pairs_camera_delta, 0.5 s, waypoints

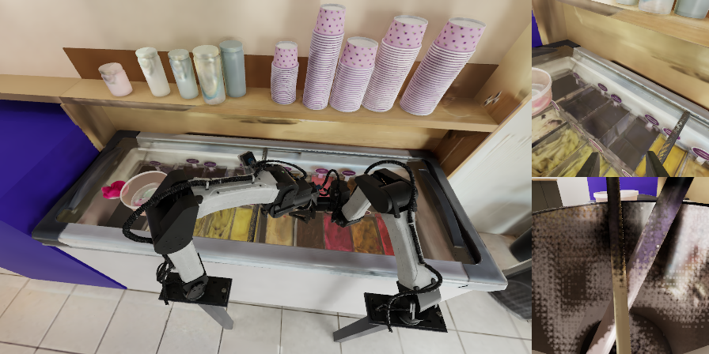R 104 105 881, -99 0 15, 10 -73 67, 93. L -64 -12 691, -52 -48 71, 83 -49 27, 33. Camera 783, 0 -65 -76

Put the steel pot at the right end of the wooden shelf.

R: position x=-4 y=-7 z=+0 rotation rx=+1.1 ry=-0.5 rz=+0.0 grip=-23 | L: position x=+0 y=+0 z=+0 grip=+1
